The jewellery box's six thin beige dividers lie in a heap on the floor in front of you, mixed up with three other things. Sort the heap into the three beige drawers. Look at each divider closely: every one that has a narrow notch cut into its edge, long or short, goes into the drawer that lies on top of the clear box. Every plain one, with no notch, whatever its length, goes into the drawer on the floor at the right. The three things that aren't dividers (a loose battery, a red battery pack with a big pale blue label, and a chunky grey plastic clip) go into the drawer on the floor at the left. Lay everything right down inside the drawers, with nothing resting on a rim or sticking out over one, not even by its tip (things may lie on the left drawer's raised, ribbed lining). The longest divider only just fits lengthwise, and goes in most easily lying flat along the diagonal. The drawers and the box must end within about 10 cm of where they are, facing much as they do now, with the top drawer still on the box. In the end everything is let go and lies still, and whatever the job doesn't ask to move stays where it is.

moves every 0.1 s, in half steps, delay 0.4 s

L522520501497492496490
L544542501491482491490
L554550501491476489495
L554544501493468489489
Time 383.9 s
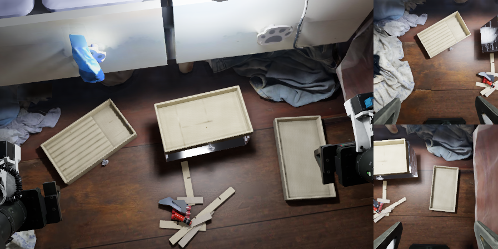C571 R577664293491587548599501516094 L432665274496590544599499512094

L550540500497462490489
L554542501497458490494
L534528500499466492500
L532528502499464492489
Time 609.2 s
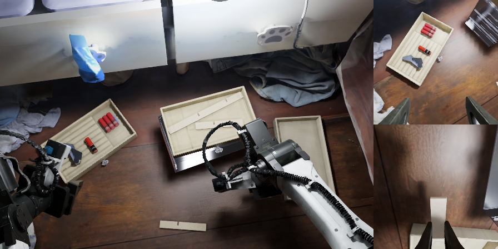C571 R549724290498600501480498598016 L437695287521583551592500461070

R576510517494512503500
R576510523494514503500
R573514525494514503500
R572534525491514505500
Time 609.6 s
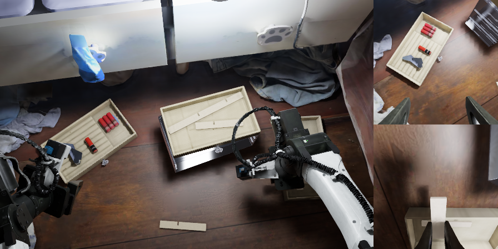C571 R563724294498600501492499600016 L437695287521583551592500461070

R562548520489514505500
R552556518489512505500
R534546520495506505500
R516548520500502504500
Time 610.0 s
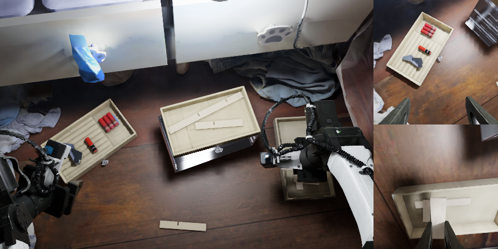C571 R577722299498600503503497600016 L437695287521583551592500461070

R504550519
R498556514500500504500
R497560506
R496560500496502503500
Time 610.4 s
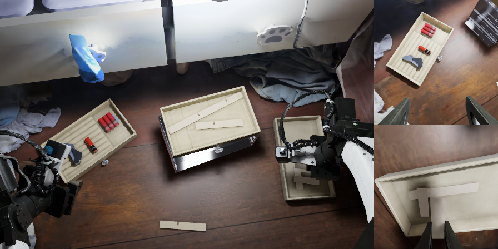C571 R585727300498600498511502599016 L437695287521583551592500461070

R496558498496502503500
R496556498496502503500
R497556496496502503500
R497552496493502505500
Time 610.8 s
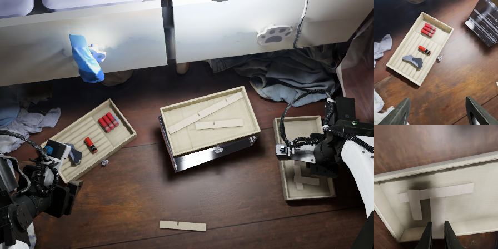C571 R586730302498600501512499599016 L437695287521583551592500461070

R497548496493502505500
R495544495494502503514
R497540494494502503514
R497540494494502503509
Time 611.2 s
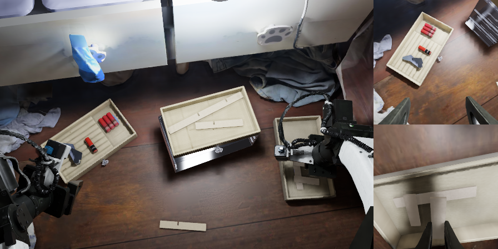C571 R586733302498600501512499599016 L437695287521583551592500461070

R497540492494502503500
R495540491494502503500
R495540489494502503500
R495538489494502503500
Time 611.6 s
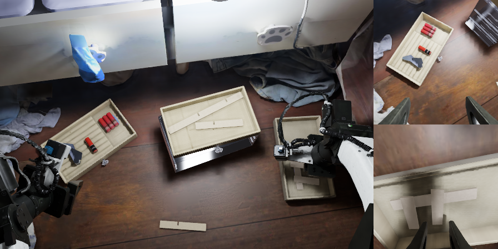C571 R586734303498600502512499599029 L437695287521583551592500461070

R495538489492502503500
R495536491494502503500
R497536492494502503500
R497536492494502503500
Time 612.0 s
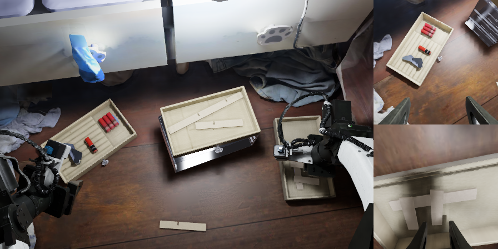C571 R586734303498600502512498599029 L437695287521583551592500461070

R495536491494502503500
R495536491494502503500
R497536492494502503500
R495536491494502503500
R495536489492502503500
R497536490494502503500
R497536490494502503500
R495536489494502503500
R495536491494502503500
R495536491494502503500
R497536492494502503500
R495536491494502503500
R495536491494502503500
R495536491494502503500
R497536492494502503500
R495536489492502503500
R497530492494502503500
R497524494496502503500
R497524494496502503500
R497522494496502503500
